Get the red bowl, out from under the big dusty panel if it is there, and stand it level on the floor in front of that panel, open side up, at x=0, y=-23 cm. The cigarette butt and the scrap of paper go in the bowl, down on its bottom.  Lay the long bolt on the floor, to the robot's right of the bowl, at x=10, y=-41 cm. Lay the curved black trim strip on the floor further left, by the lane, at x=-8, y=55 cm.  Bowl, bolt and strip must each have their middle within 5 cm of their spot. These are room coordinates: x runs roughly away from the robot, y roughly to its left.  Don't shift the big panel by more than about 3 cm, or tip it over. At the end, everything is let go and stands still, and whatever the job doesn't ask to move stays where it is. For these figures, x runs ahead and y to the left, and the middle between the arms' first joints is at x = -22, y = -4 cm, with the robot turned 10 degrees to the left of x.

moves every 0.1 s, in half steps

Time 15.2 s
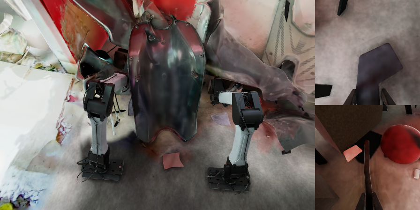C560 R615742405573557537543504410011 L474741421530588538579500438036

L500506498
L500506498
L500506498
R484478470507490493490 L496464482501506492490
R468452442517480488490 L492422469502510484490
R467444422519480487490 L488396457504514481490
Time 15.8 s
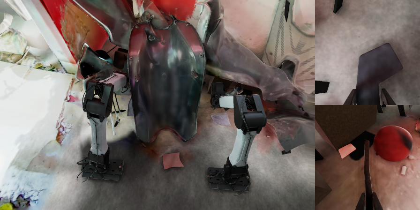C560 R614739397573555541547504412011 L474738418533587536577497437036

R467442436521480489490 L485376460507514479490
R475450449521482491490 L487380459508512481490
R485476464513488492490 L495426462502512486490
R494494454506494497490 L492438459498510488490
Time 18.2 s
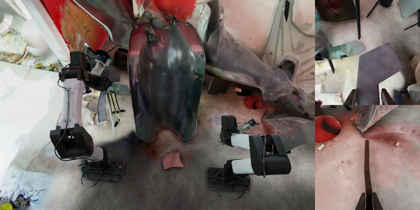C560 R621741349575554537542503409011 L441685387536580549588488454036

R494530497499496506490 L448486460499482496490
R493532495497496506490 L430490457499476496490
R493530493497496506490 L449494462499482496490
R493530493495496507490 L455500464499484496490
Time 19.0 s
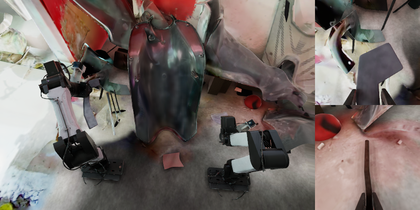C560 R621743350575554537542504409011 L419685378522581554597487480036

R493524491497496506490 L452514474503482496490
R493524491495496507490 L434518471501476496490
R493524491495496507490 L428522471504472497490
R495520493495498507490 L429522479506474499490
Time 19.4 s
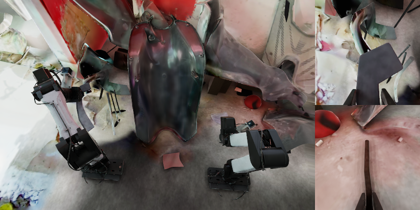C560 R620745349574556537543503410011 L407690372514582555599485497036

R495514495 L429526481506474499490
R498508498 L425528486506474499490
R500504498 L424530488506472499490
L424536490504472499490
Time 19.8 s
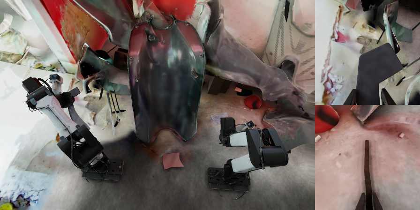C560 R620746349573558537543503410011 L395695368505582557598485513036

L447528497504482499490
L445532497504480499490
L439538496502476502490
L426550490500468500490
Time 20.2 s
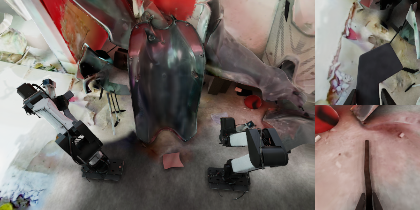C560 R620746349573558537543503410011 L387701367500582557596484524036

L443538494500474500490
L441540496500474502490
L437544494501472504490
L426558492499466504490
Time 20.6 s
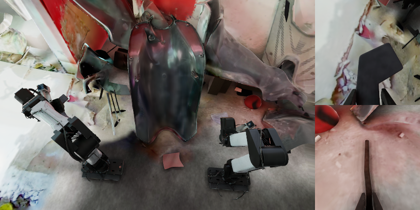C560 R620746349573558537543503410011 L379708365493584555592485536036

L440546492499474504490
L443548494497474506490
L439550494497472508490
L434566491495466507490
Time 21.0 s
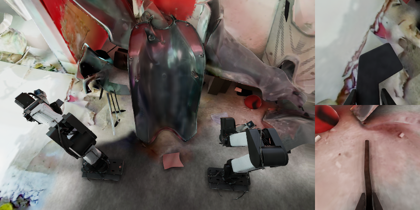C560 R620746349573558537543503410011 L371717364485585550587487547036

L446554491497472504490
L446552491497472508490
L442554492497470510490
L440570490493466511490
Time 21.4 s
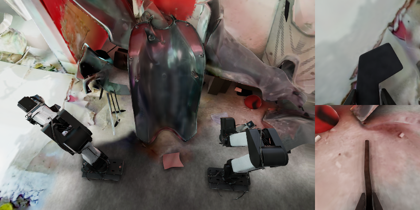C560 R620746349573558537543503410011 L365727362478587544581490558036

L452556490495472509490
L452554490493472511490
L453548494496474513490
L455554494494474513490
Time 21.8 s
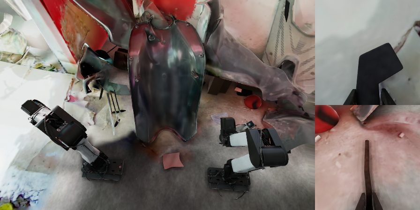C560 R620746349573558537543503410011 L360736360471588537573496568036

L464556491493476509490
L471538496495482509490
L480526505499488508490
L489520511501492508490
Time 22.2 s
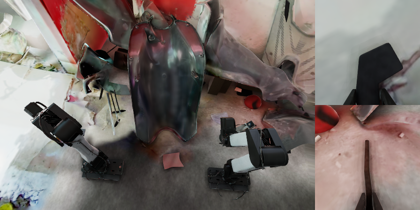C560 R620746349573558537543503410011 L356743360466589532568499574036

L497518510503494506490
L502516512
L504512512
L506510515
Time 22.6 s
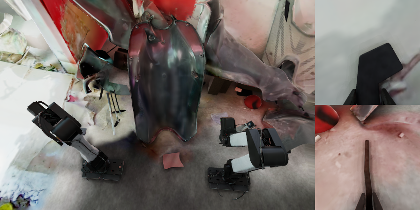C560 R620746349573558537543503410011 L357744361465588532567500574036

L506510511
L505512509
L505514509
L505512507
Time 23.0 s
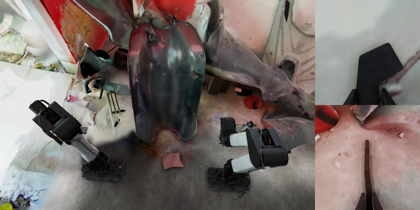C560 R620746349573558537543503410011 L358745363464588532567500574036

L505512505
L502510500
L502510498
L502510498
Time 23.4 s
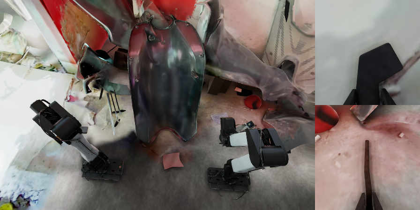C560 R620746349573558537543503410011 L358745364464588532567500574036

L502510500
L500508500
L502508500
L502508500
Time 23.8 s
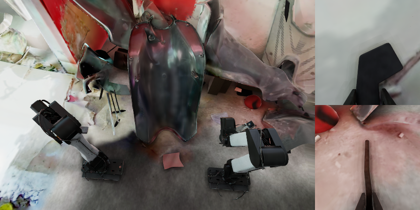C560 R620746349573558537543503410011 L358746364464588532566500575036

L502504500
hold
hold
hold
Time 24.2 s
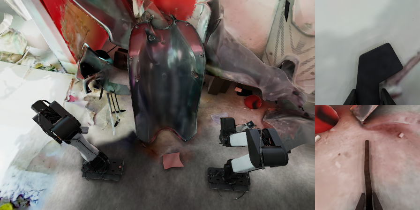C560 R620746349573558537543503410011 L358746364464588532566500575036

hold
hold
R500500500502500500514 L500500500500502500514
R500500500500500500513 L500500500500502500513
R500500500500500500511 L500500500500502500510
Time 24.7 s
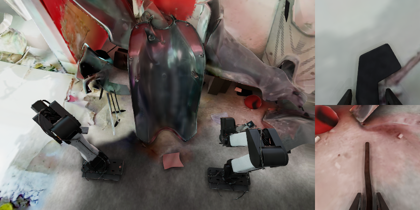C560 R620746349574557537542503410023 L358746364464588532566500575048

hold
hold
hold
R485490494 L507482493
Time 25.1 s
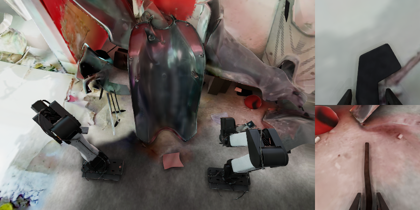C560 R620746348574557536542503409023 L358746364464588532566500575048

R472478488 L513464488
R487438508500500488500 L531438476500516502500
R510406529499502476500 L546412466503530508500
R523424551498506470525 L554414467503538508500
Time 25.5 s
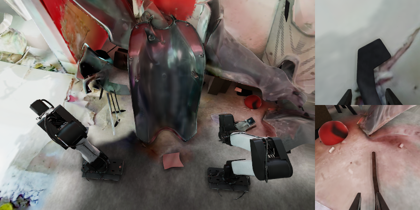C560 R618735353576551540543507410029 L362737361463586536572502570048

R523456566494504471524 L554432469503540506500
R520486572492504471513 L555452474500540502500
R514492559497504478500 L548476480498530498500
R510486573506502483529 L548472481500530500500
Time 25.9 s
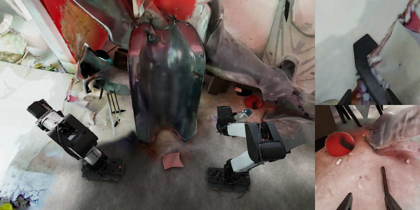C560 R621734362582543536542497409054 L368729358467584542582504557048

R509490584510502487528 L548468481500530502500
R509500596508500487514 L554460479503534504500
R506500574507500491500 L544466484503528504500
R514500573505498493519 L547470488503528504500
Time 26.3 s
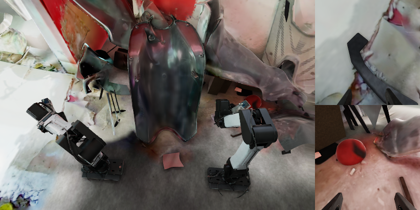C560 R622734374585538537541497409079 L373724356470583547589506546048

R522502576505498495519 L553476487500530502500
R529510585503498496510 L556472484501532504500
R521512570 L549474487503528504500
R522512560502494500500 L545480490502524502500
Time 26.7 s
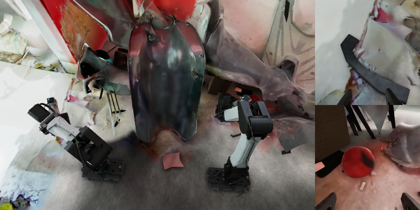C560 R627735384587535535539497408093 L379720355473582551594510533048

R523512549500492502500 L541488490502522500500
R524516545501492504500 L539490493502520500500
R520516542501492504500 L535488493502518502500
R513514539501490504500 L529488494502514502500
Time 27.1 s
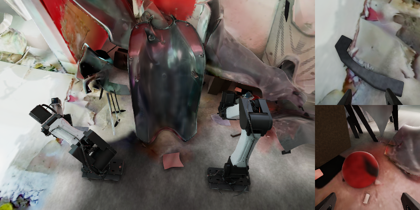C560 R632736388587535535538497408093 L383719354476581553596511525048

R509514535501490504500 L528488496502512500500
R508514533501492504500 L526490497502512500500
R508514531503492504500 L524492497502510498500
R506514531503492504500 L522490497504510499500
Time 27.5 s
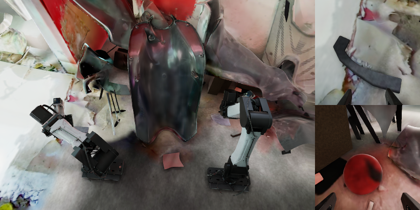C560 R634737391587535535539497408093 L385718353478581554597512522048

R508516529501492504500 L522490497504510499500
R503514526501492504500 L520490499504508499500
R499512522500492502500 L518492500504506497500
R494510519500492502500 L514494500504504497500
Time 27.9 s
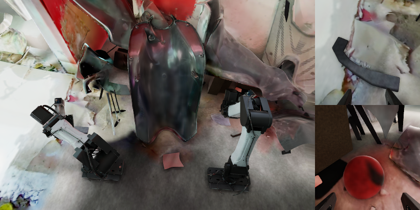C560 R636737392587535535539497408093 L386718353478581555597513519048

R494512519501492504500 L514494500
R494512517501494504500 L512494498
R494512517503494504500 L512494500
R496510515502494502500 L510494501
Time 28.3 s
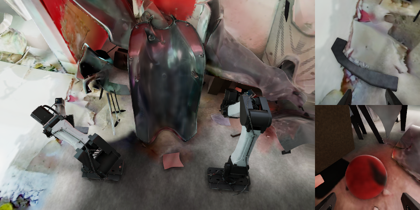C560 R636738393586535537540497408093 L387717353479580556597513519048

R495506509 L508498501
R497500506
hold
hold
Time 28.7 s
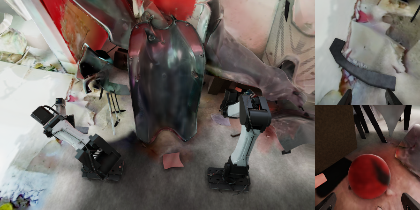C560 R635739394585535539542498409093 L388717353480580556598511518048

hold
hold
R528504510
R549506520
R555506521
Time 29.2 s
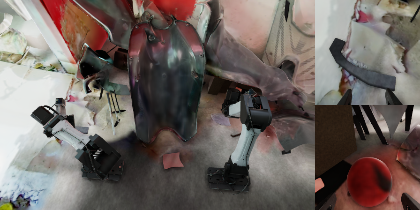C560 R640739396586535538541498409093 L388717353480580556598511518048

R551506521
R539504521
R533504524
R529504518
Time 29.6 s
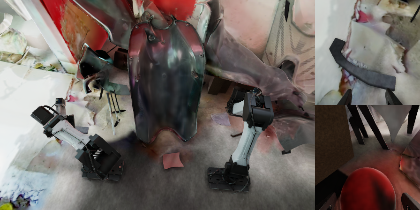C560 R647740399586535538541498409093 L388717353480580556598511518048

R520504511
R513506510
R511508509
R515508510
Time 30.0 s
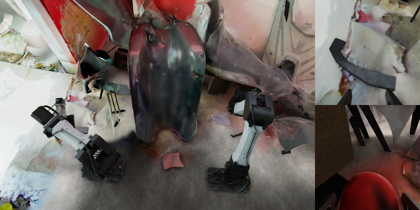C560 R649741400585535538542498409093 L388717353480580556598511518048

R517506506
R511510505
R504514501
R500512502
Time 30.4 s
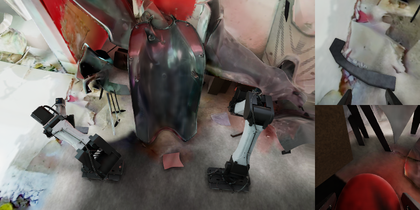C560 R650742401585535538542498409093 L388717353480580556598511518048

R500508502
hold
hold
hold
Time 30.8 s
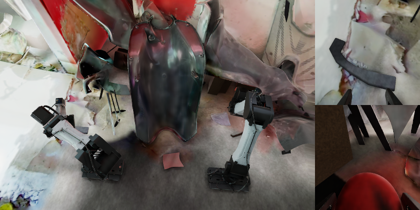C560 R650743401585535538542498409093 L388717353480580556598511518048

hold
R502502502500500502495
R500500500500500502495
R502500500500500502494
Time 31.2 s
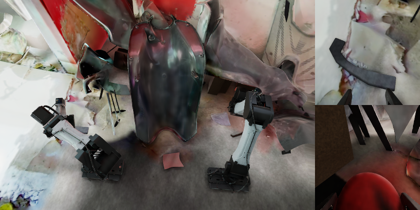C560 R650743401585535539542498409090 L388717353480580556598511518048

R502500498498502500494
R502500498498502500495
R502500498498502500495
R501502496498502500507
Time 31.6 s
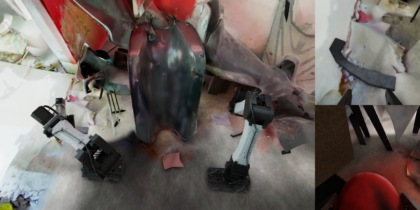C560 R650743401585536539542498409090 L388717353480580556598511518048

R501502496
hold
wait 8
R500486498502500498500
R500472500501500496500
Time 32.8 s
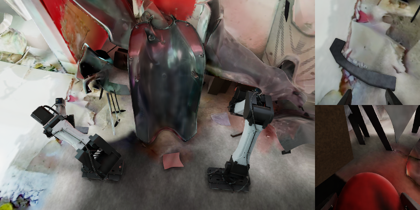C560 R650743401585536538542498409090 L388717353480580556598512518048

R500466500503500492500
R500462502505498489500
R500462502507498491500
R499464504509498493500
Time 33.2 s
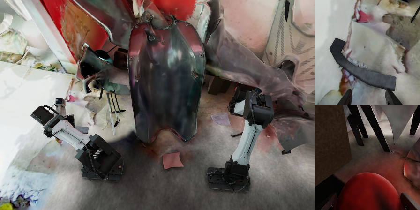C560 R651742401586535537541496409090 L388717353480580556598512518048

R471458492507494491500 L524492497501514504500
R445452479503488490500 L550486495501528508500
R445450479503488490500 L554486495501530508500
R431446485505484489500 L566490497501536504500
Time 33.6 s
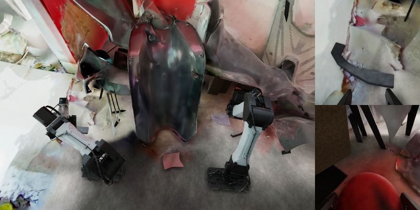C560 R645741396586534539544491411090 L392714352479578559598518510048

R429444483505484489500 L572496496498538502500
R430450475503484490500 L574498496498538500500
R426446474503484492500 L576496496500538500500
R426446472503484494500 L574498496500538500500
